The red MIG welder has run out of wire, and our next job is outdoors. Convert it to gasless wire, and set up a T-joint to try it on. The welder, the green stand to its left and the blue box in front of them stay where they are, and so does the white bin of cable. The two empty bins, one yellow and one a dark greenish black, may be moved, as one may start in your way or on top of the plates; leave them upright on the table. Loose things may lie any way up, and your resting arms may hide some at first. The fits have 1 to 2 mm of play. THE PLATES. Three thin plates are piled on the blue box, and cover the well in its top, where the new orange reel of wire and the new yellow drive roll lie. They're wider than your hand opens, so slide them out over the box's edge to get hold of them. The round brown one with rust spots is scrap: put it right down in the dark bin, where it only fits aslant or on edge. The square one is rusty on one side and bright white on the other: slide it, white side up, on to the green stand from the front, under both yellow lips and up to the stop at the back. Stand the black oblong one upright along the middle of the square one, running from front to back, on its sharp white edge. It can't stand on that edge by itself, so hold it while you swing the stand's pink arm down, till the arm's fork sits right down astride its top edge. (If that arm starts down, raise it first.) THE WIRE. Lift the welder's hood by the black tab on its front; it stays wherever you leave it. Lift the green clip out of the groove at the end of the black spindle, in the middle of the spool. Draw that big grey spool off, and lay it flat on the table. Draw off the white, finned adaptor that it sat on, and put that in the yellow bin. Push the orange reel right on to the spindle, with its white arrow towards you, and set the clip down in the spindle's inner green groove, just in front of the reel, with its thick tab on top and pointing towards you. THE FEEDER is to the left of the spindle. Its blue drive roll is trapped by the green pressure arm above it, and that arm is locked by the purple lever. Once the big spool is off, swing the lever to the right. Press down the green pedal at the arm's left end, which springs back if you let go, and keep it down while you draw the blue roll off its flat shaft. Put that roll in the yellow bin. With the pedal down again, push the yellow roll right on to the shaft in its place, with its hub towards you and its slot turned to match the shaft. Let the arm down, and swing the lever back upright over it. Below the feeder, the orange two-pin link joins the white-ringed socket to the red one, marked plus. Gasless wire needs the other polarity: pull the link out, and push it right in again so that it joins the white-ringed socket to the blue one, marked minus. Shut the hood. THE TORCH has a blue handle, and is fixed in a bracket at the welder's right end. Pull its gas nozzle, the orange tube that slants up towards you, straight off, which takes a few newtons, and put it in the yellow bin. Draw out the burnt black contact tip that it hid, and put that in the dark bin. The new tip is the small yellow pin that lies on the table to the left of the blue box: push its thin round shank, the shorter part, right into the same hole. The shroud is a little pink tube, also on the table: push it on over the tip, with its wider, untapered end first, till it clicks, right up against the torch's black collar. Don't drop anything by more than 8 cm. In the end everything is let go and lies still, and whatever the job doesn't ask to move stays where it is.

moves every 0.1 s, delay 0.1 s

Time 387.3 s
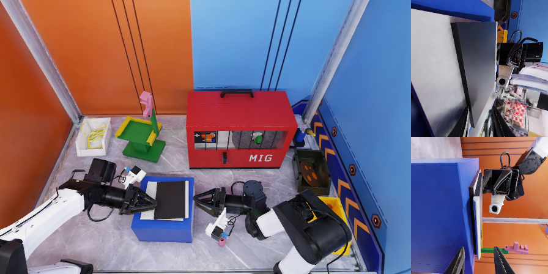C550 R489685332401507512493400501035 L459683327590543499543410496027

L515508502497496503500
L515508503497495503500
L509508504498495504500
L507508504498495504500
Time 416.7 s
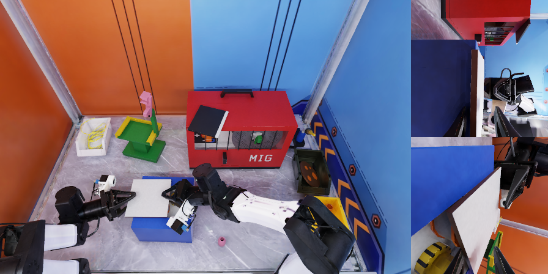C550 R465684335413545519455411507035 L440687336592507539507400502034

R500498501
hold
hold
hold
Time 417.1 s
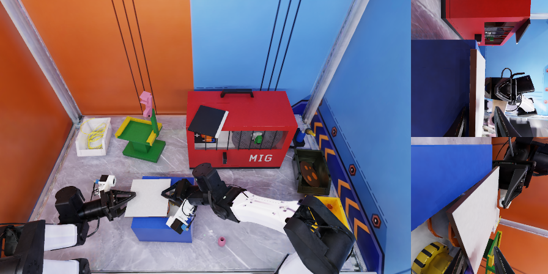C550 R465684335413545519456411507035 L440687336592507539507400502034

L500500499500501500466
L500500499500501500466
L500500499500501500486
R499496500 L500502499499500500495
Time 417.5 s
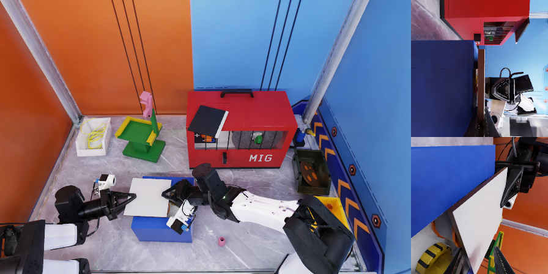C550 R465685335413546519455411508035 L440686336592506538506400501006

R499496499 L500502499499500500495
R499496500 L500502499499500500495
R499496500 L500502499
R499496500 L500502499
R499497500 L500502499
R499497500 L500502499
R499496500 L500502499
R499497500 L500502499
R500497501 L500502499
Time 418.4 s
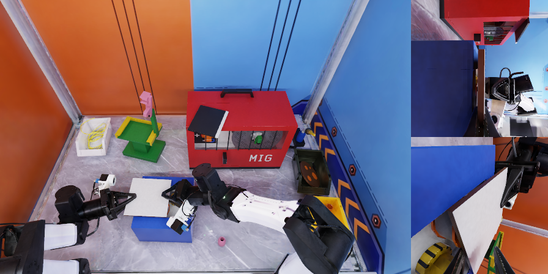C550 R465685335413546519455411508035 L440686336592506538507400501006

R500497500 L500502499
R499497500 L500502499
R499497500 L500502499
R500497501 L500502499
R500497500 L500502499
R499497500 L500502499
R504488500 L500502499
R509479500
R514471498 L500493499
R517462497 L499484500
R522463495 L499479500
R527489491495499494500 L499476502
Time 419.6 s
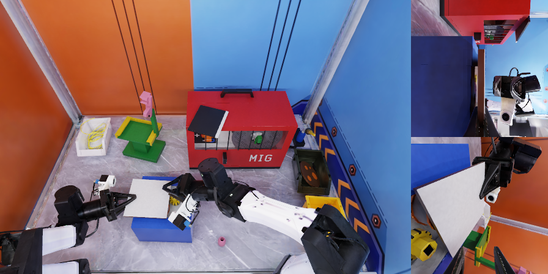C550 R467670335410537522462407502035 L441685335592507538507400503006

R528513489490499489500 L499476506
R525522489489499487500 L498479508505500500495
R521521489489498488500 L498481508506500501495
R519519490490498489500 L498482507507500501495
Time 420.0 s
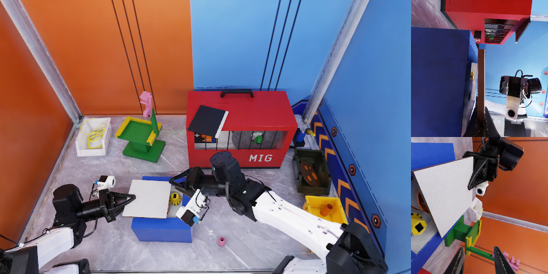C550 R473663334409536523464407500035 L441684334592509538506401509006

R517518491490498490500 L498480508509500501495
R515519491491499491500 L498480508510501501495
R514519491491499491500 L498480508510501501495
R513519491491499491500 L499482507509501501495
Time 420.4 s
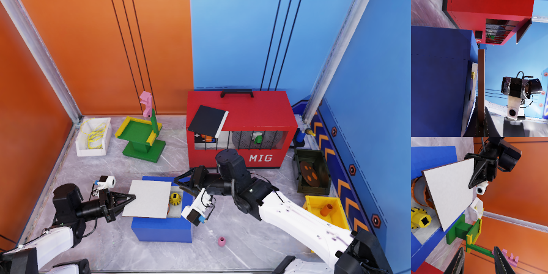C550 R476661334410537522463407501035 L441684334592509538506401510006

R513519492491499491500 L499487504507501500495
R512519493491499491500 L500492501505501500495
R510520493491499491500 L500495500
R508522493491499492500 L500497499
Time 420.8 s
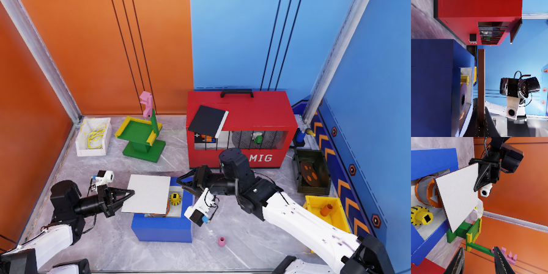C550 R479659333410537522462407501035 L440680336592508538507400503006

R507523494491499492500
R507524494491500492500
R507524495491500492500
R507524495491500492500
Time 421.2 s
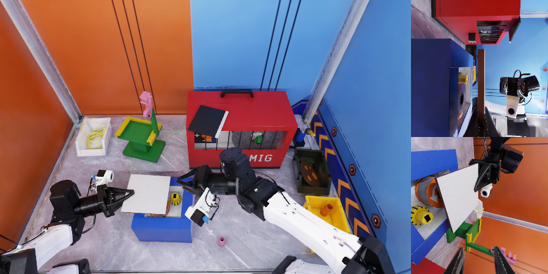C550 R479659333410537521462408501035 L440679336592507538507400502006

R506523495492500492500
R505520495493500493500
R504517496494500494500
R502513497495500496500
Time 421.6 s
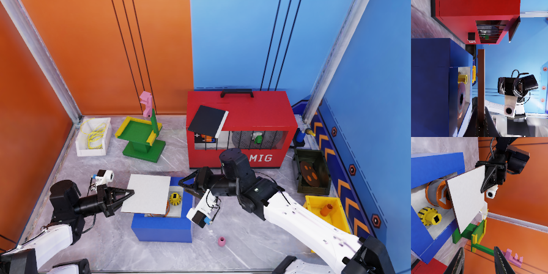C550 R480662332411542519458409505035 L440679336592507537507400502006

R501508499497500497500
R500504500
hold
R500498501
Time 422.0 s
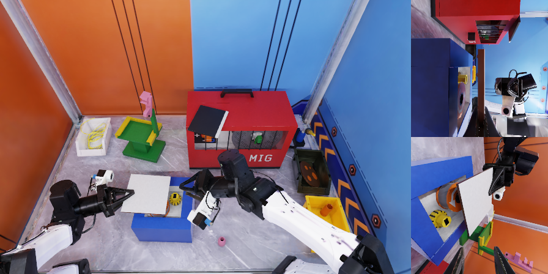C550 R481665331413546518455411508035 L440679336592507537507400502006

R499497501
R499497501
R499497501
R499498501
R500498500
R500499500
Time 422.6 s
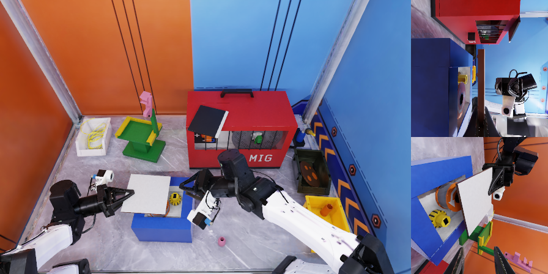C550 R481665331413546518455411508035 L440679336592507537507400502006

hold
R500500500496504500513 L497492512501495500495
R500501499492507500513 L493484524503491500495
R503503499487513499507 L485480534505484501495
R505505499483518498500 L479481539507477502495
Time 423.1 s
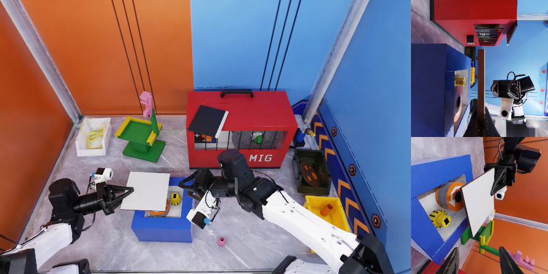C550 R481665332413546519455411512048 L440676339591506540506400501006

R508506499481521498500 L475487537506473502495
R511506501480523498500 L473491534506470502495
R513508502480524498500 L471492531507469502495
R513509502479524498500 L469494528508468501495
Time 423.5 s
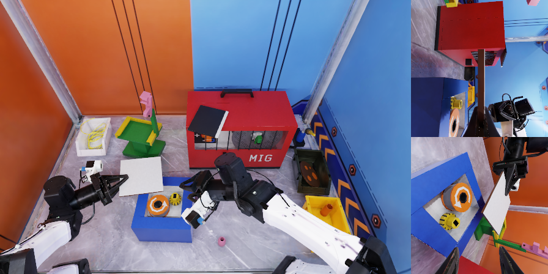C550 R482667331418552525457416534048 L434673348580506559509400499006

R514510500479524499500 L468499524507468500495
R515510500480524499500 L467502521506468500495
R516511499480525499500 L466500518506468500495
R516512498480525499500 L466498516507468499495
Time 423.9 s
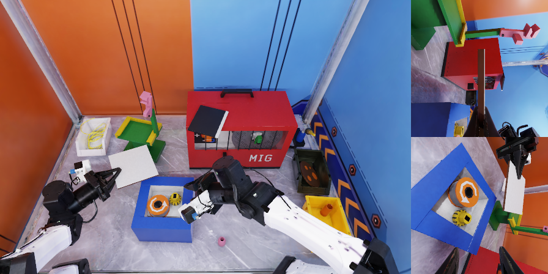C550 R485670331425559531465426557048 L426673354561505579511401498006

R517513498480525499500 L467498513507469499495
R518514498480525499500 L469499512507469498495
R518514497481525499500 L470499510507470498495
R518514496481525499500 L471499508507471497495
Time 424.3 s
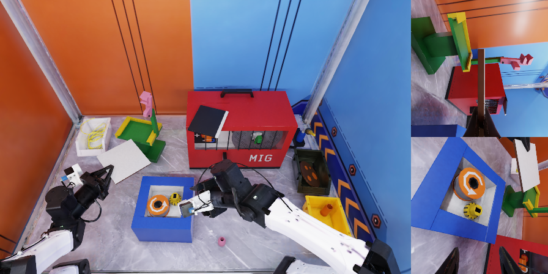C550 R489674330434566534478439576048 L418675358539504592511401499006

R518514495482525499500 L473500506506472497495
R519515495482526499500 L475499505506473496495
R519515494482526499500 L480499504506475496495
R520516493482526498500 L482500503506476496495
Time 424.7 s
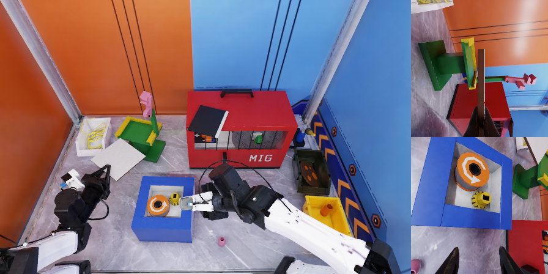C550 R492678329442574536495453588048 L413678361519505598510401503006

R520517492483526498500 L487500501505477495495
R520518491483526498500 L489500500506478495495
R520519491483526497500 L495500499506479495495
R520520490483527497500 L498502499505480494495
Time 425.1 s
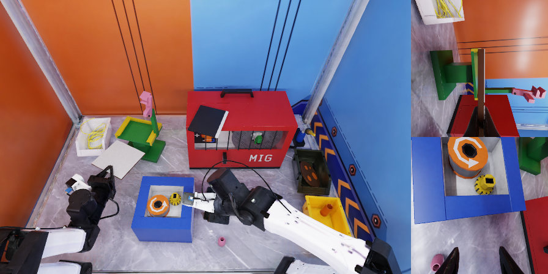C550 R497682327451580535515468593048 L414683363503507600507401507006

R520522489483527496500 L501499498506483494495
R520524488483527495500 L501494499507484494495
R521525487483527495500 L496488500509487495495
R521525486484527494500 L493483500510489495495
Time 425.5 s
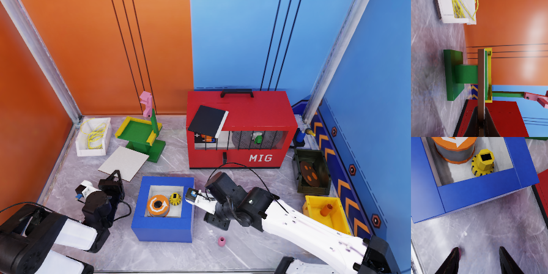C550 R500687324461586532536482592048 L418690363494512599506401512006

R521526485484527494500 L490481499510491496495
R521528484484527493500 L492482499508493496495
R522529482484527492500 L495485499507495496495
R522530481484527492500 L497486499507496497495
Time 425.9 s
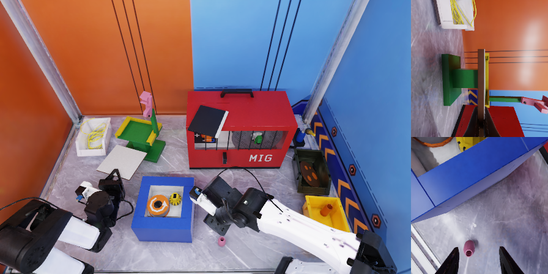C550 R503692321470591528556493583048 L416689363488509599504401510006

R522529480485526491500 L498487498506497497495
R522528481486523491500 L498489499505498498495
R521525482488520491500 L499494499503499499495
R520523484490517492500 L499497499
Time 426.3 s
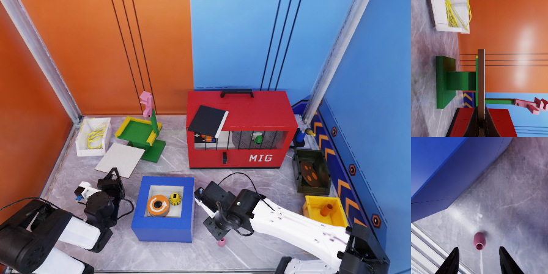C550 R506697317479595521573501569048 L416686363485505599502400505006

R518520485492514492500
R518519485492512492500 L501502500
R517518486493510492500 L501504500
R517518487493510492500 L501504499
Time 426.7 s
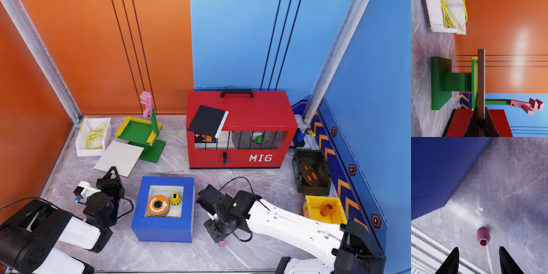C550 R507700315483597518581503559048 L415684363485502599501400502006

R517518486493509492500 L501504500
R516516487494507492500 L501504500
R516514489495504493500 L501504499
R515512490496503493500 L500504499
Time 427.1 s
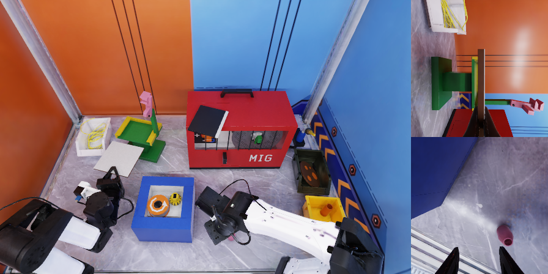C550 R508701314486598515585504553048 L415684363485502599501400503006

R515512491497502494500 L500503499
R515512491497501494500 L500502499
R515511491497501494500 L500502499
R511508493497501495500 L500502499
